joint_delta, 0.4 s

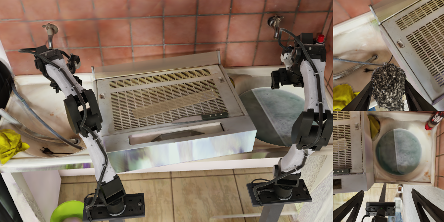R joints -13 77 98 -85 -5 -12, 270 -353 305, 46 -1 -89, 1 -100 1, 92. L joints 29 113 121 -80 26 51, 410 455 241, 46 -23 -86, -45 -90 1, 57. Camera -694 178 1149, 72 -6 -69, -10 -100 -1

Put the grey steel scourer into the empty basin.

L577529465644407253489
